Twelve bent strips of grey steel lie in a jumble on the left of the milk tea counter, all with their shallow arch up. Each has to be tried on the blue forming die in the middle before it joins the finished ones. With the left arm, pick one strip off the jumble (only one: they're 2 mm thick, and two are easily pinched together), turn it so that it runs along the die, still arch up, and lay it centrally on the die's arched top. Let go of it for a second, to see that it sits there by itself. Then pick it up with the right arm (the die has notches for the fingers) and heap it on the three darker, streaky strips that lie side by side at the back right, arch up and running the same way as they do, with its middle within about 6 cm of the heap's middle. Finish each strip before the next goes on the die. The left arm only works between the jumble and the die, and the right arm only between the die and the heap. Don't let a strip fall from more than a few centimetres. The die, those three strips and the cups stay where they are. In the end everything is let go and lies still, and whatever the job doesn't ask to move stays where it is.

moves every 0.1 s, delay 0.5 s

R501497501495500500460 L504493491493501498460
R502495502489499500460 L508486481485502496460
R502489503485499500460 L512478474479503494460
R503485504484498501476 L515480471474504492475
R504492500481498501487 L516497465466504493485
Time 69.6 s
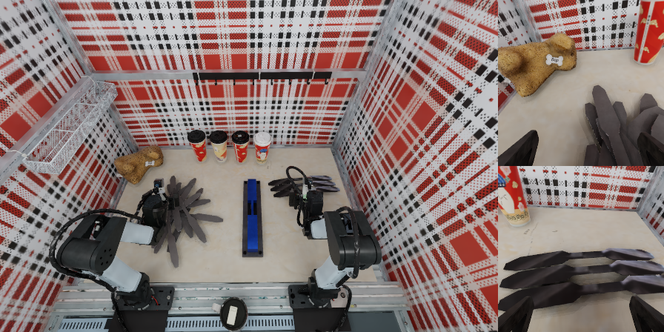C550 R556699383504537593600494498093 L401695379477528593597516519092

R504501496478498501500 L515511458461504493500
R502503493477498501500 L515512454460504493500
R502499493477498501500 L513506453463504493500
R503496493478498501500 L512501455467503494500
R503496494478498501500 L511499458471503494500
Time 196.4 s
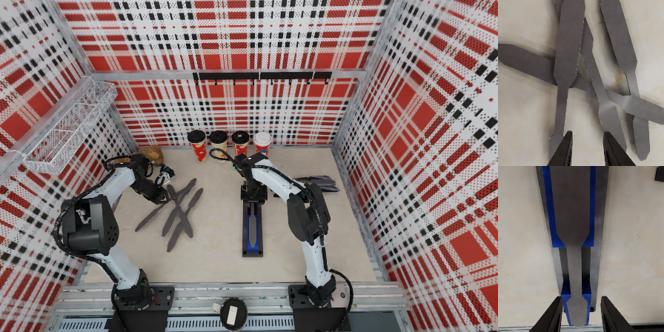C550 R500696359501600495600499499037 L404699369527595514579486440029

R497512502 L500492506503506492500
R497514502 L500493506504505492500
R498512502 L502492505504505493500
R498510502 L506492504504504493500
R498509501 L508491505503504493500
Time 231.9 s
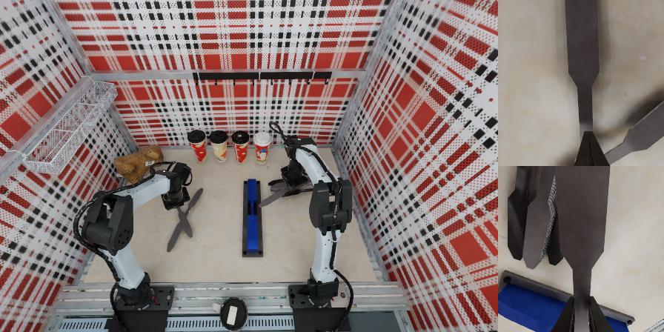C550 R542691378500600499546499411014 L416707368481596520590509543000

R511509509498509500490 L513488498503515497500
R511509508498509500490 L513488499503514497500
R508509507498507500490 L514488501504514496500
R506509506498505500490 L514488501504513496500
R504509504497504500490 L512488501504510496500
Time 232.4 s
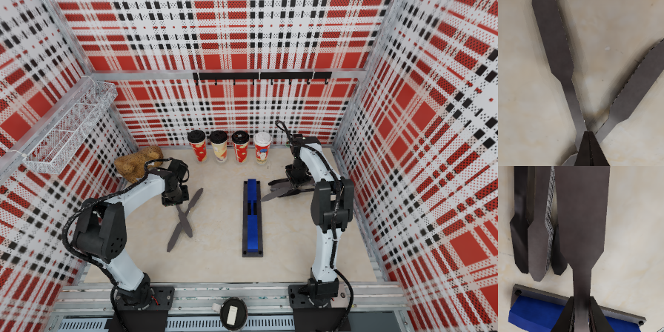C550 R545691381500600500536500407014 L420702368490597524597505523000

R504509504498503500490 L509489502504507497500
R504509504498503500490 L508490502504505498500
R504509504498503500490 L507490502504503498500
R503507504498502500490 L506490501504503498500
R502504503 L506490501504503498500
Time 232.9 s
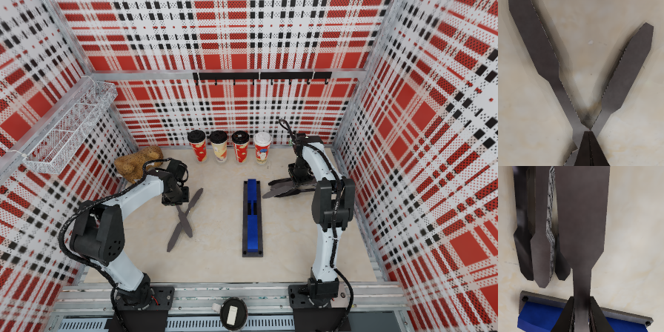C550 R547691382500600501531501405014 L422701367496597524599502510000

L506491501503502499500
L504495502
L502499501
hold
hold
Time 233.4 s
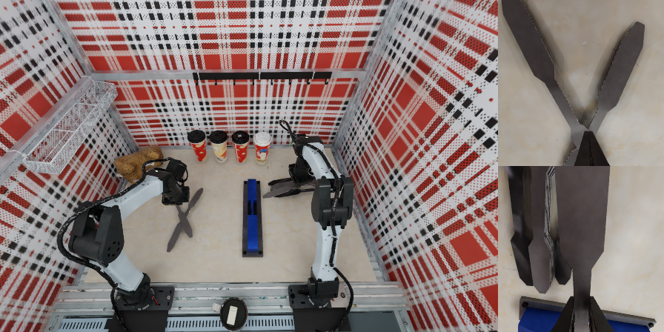C550 R548693383500600499528499404014 L423700368497597526600501507000

hold
hold
R508501508500503501490 L494499501500492502528
R517503517500506501490 L489499501499484503528
R525507524500509501490 L484499501498478505518
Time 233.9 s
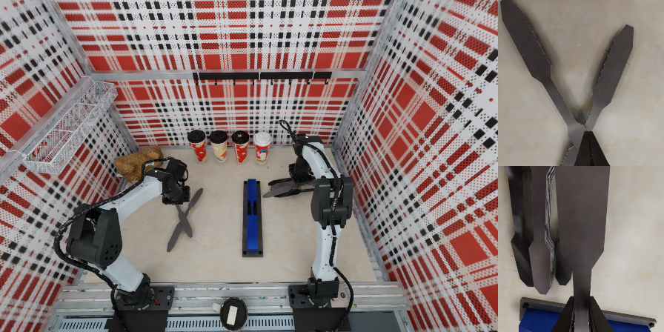C550 R548693383500600498528498404014 L424699368498596527600500506000

R528511525499510501490 L482499500498475506500
R524517522498510501490 L481502499497476507500
R520520521498509501490 L481505496496478507500
R512526517498507501490 L482504496496479507500
R507529514498504501490 L482504497496480507500
R502527510 L482503497496480507500
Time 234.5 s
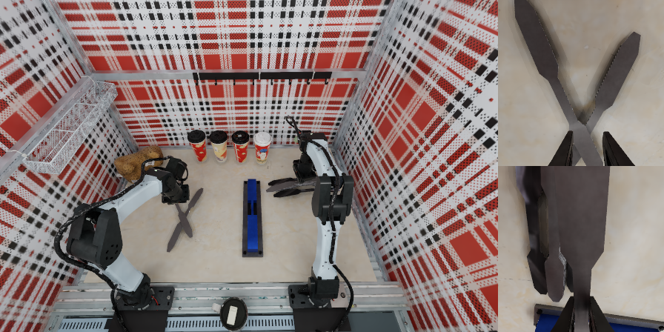C550 R555694391499600500520500402014 L422697369493596528598501520028

R499524511 L482503496496481507500
R499514510 L485503495496485506500
R499508508503500501490 L488503495497490505500
R499506505 L490503496497493505500
R499506503 L491504497497495504500
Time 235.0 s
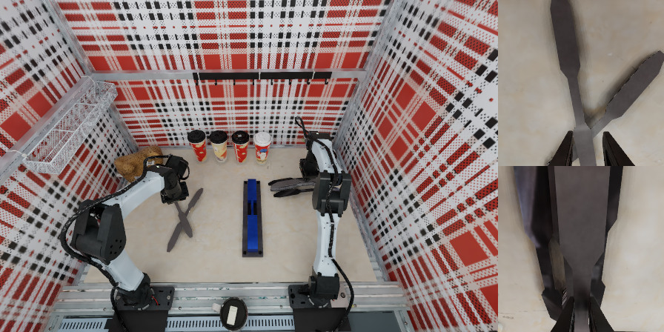C550 R562704397498600496511496401014 L418697369484596523591505540028

R499506502 L491504497497496504500
R499506501 L492504498497496504500
R499505500 L493503498498497503500
R499504500 L494501499499498502500
L496500499
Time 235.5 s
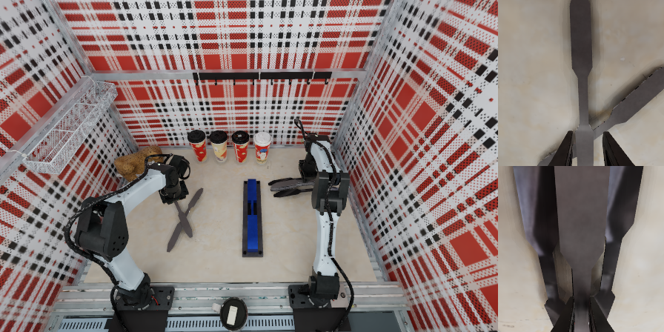C550 R561706399498600498511499401014 L417697368480596521587508549028

L498500499
R500500501500500500521
R500499501500500500521
R500487500500499499518
R500476499500498499500
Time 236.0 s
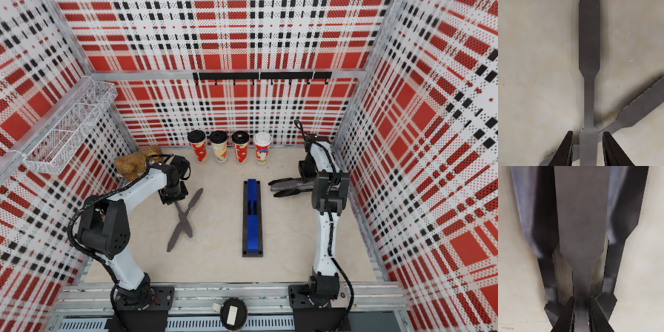C550 R561707399497600498511499401014 L415698368477596518585511551028

R500463494501490496500
R499462486499484494500
R500471481497484494500
R501465481499484493500
R500460482502484493500
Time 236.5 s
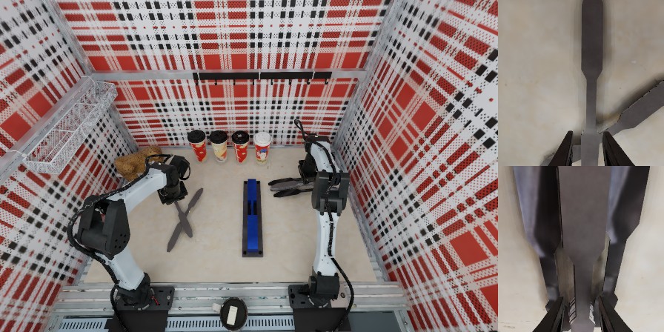C550 R561704400497600501511501401034 L415698368476596518585512551028

R499462483502485494500
R498468483501487494500
R499475485501488495500
R498480485500489495500
R498479487501490495500
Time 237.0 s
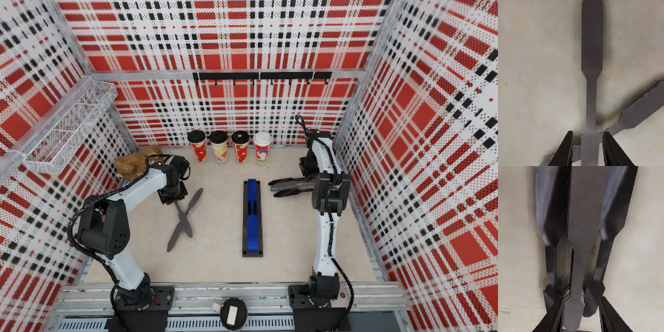C550 R562698397501600500525499403034 L415698368476596518585512551028

R498480492502492496500
R499479492502493496500
R499480492502493496500
R499479490502492495500
R499478489502492495500
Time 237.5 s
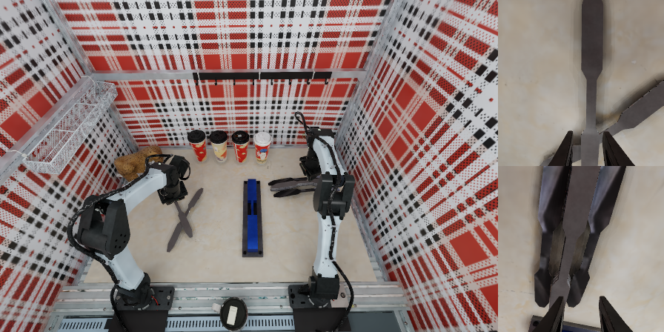C550 R562692393504600500535498407034 L415698368476596518585512551028

R498479491503493496500
R499482494503495497500
R499484496503496497500
R499486498503496497500
R499486498503497497500
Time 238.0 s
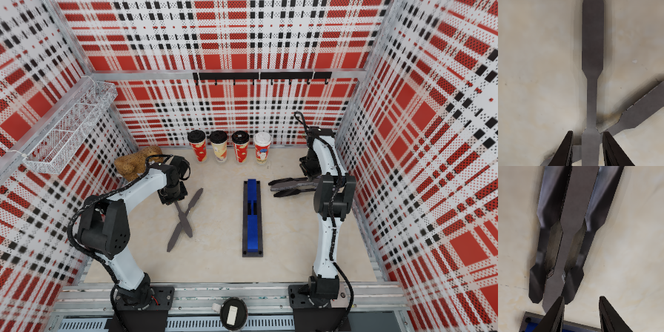C550 R562690391506600500541498409034 L415698368476596517585512551028

R499485498503497497500
R499486499503497498500
R500491499
R501497499
hold
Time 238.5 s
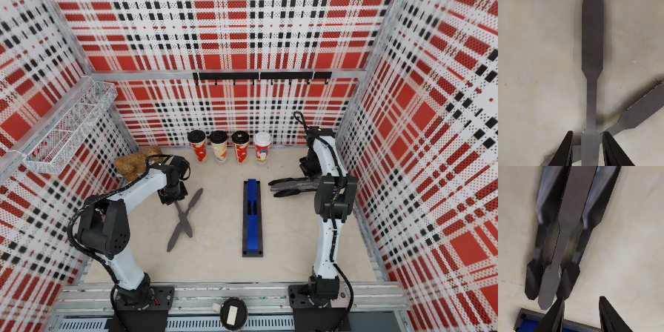C550 R562689390507600500543497410034 L415698368476596518585512551028

hold
hold
L499510501
L498521501501499499500
L498532502
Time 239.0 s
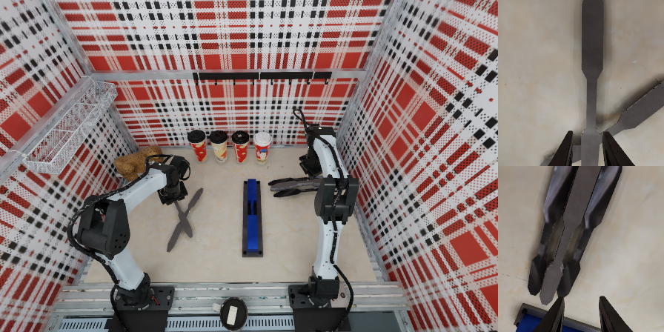C550 R562685390509600504546500411034 L415698368476596518585512551028

L499536505502499498500
L500533510502499498500
L500532511
L500523509
L499515506
L499508504
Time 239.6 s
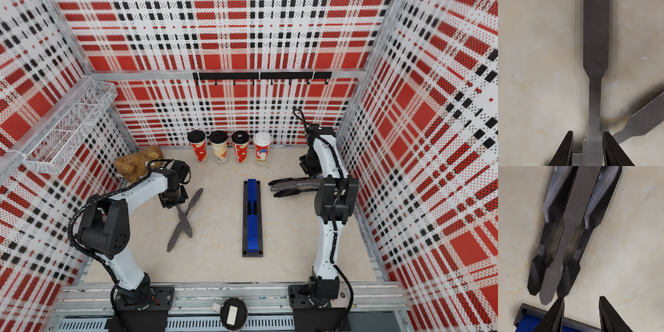C550 R562685390509600504546500411034 L414705366477596518585511551028

L498508502
L498508501
L498507500
L499505499
hold
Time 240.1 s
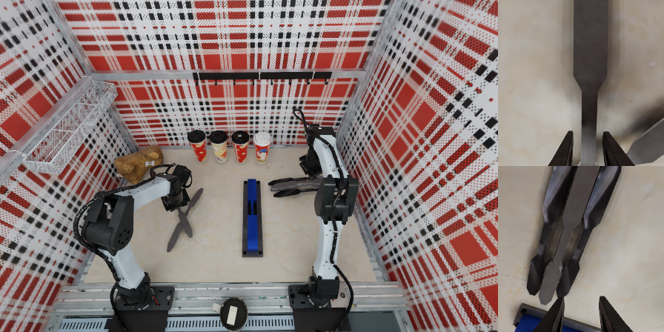C550 R562685389509600504546499411034 L415711369478595520585509552028

hold
hold
L500499500500500500473
L500499500500500500473
L500499500500500500488
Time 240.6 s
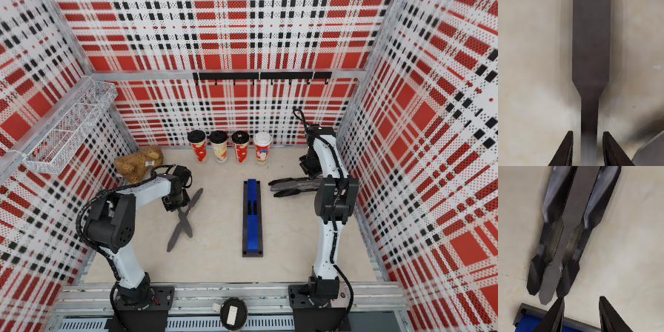C550 R562685389509600504546499411034 L414713369478596519585509552028

L500499500500500500488
L500499500500500500488
hold
hold
L500488500
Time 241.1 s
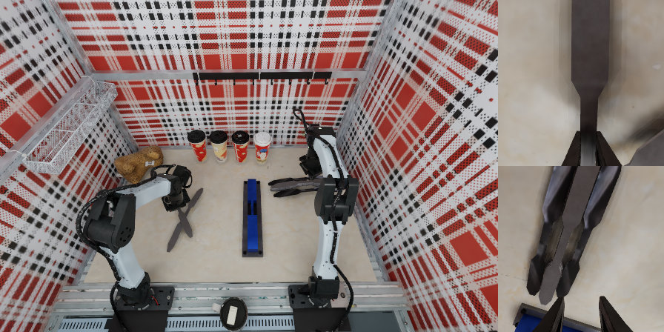C550 R562685389509600504546499411034 L414713369478596519585509552014

L500476500
L504468500501507498490
L507463502503515497490
L510464502504520496490
L512468503505522495490
L513475504505520496490
L513479504505519496490
L513483503504516496490
L513485502504515496490
L513486501504513497490
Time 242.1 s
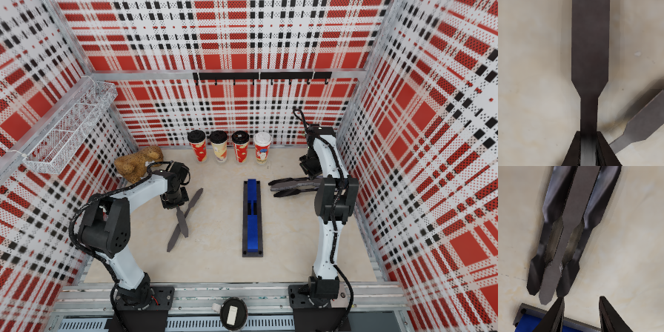C550 R562685389509600504546499411034 L416706367484597520592508538014

L513486501505513497490
L513486502505513497490
L514487502505513496490
L512488503505510497490
L510488504506506497490
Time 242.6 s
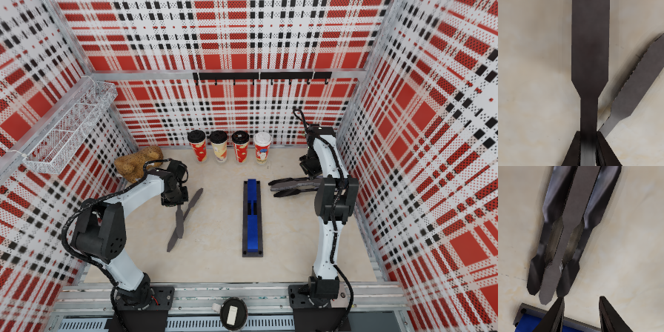C550 R562685389508600504546499411034 L419703367491597522598504521014

L508488504506504497490
L508489504506503498490
L507489505506502498490
L507489505506502498490
L506490504505501498490
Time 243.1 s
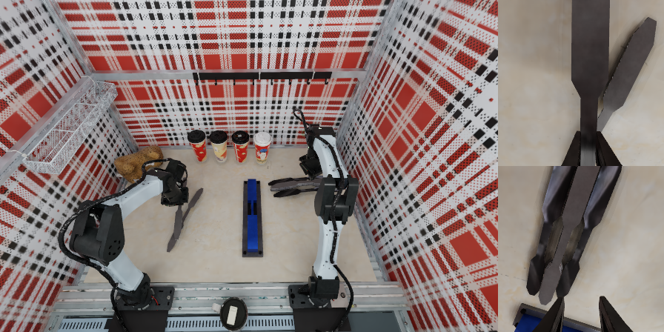C550 R562685389508600503546499411034 L421702367496597523600502510014

L504494503503501499490
L502498502
hold
hold
hold
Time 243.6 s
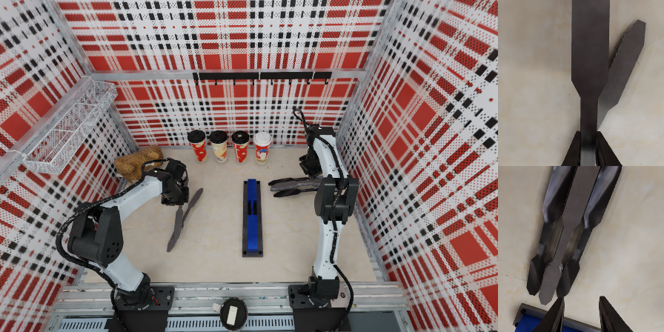C550 R562685389508600503546499411034 L423700367498596527600500508014

L514496499
L528490497
L533487497500500500490
L534486498
L531489498499496501490
L529492497498495502490
L532493495498496503490
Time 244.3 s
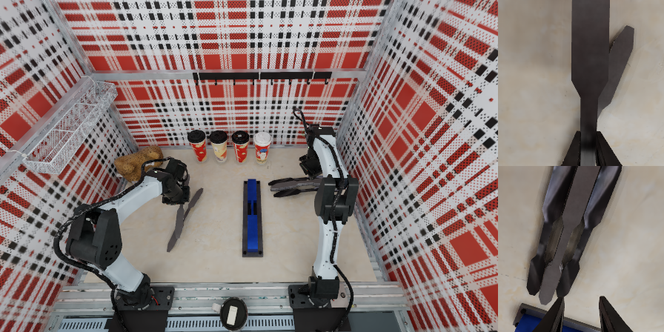C550 R562685389508600503546499411034 L427698367499596528600499504014

L532494495498495503490
L530496495499495503490
L531498495499495503490
L531499495499495504490
L531499497499495504490
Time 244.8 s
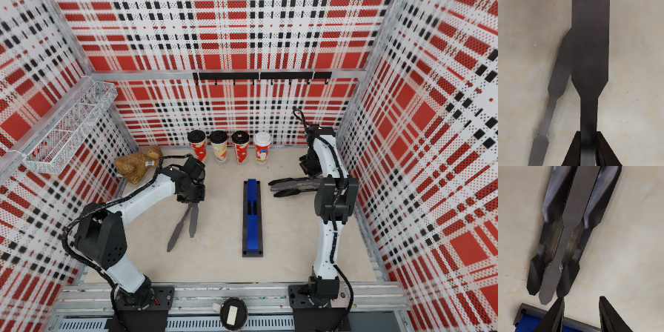C550 R562685389508600503546499411034 L444692366503596529600497500014

L532500496499495504490
L532501495499495504490
L529502495500495504490
L531503495500495504490
L531503495500495504490
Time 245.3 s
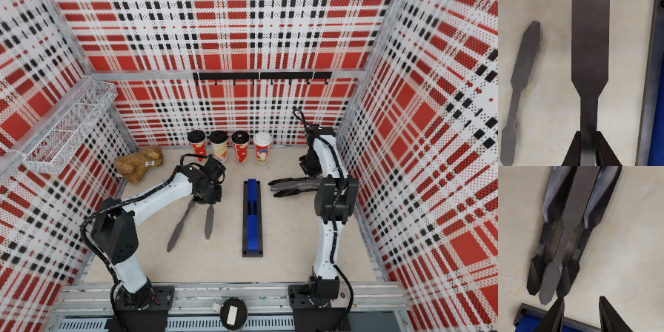C550 R562685389508600503546499411034 L462690363504596529600496498014

L530503497500495504490
L529505497500495504490
L528507497500495505490
L527514499500495505490
L527520499500496505490
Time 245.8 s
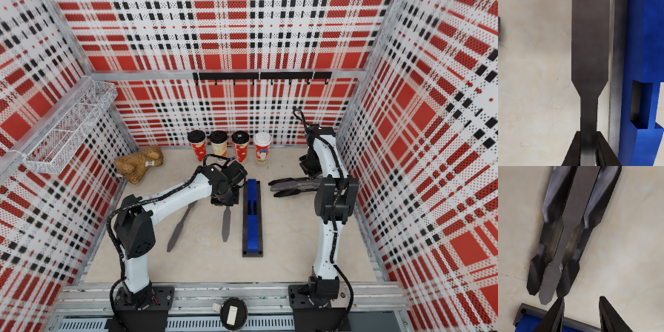C550 R562685389508600503546499411034 L478689360505596529600496497014

L519528502500496505490
L512532505500496505490
L505530508501495505490
L503526511502495504490
L502516510503496502490
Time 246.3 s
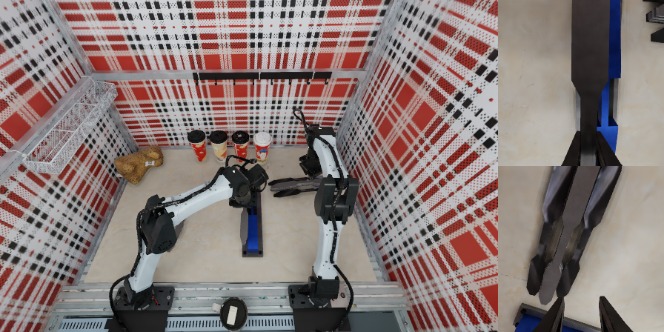C550 R562685389508600503546499411034 L495691359506596529600494496014

L500508509503497502490
L498506506502497502490
L497506505501497503490
L496507505501497503490
L496507504501497503490
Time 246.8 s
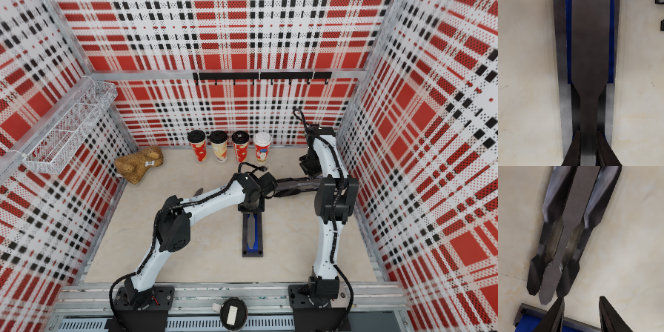C550 R562685389508600503546499411034 L499701359503596527600498498014

L496506504501497503490
L496503503501498502490
L497502502
L498501500
L498500500500500501526
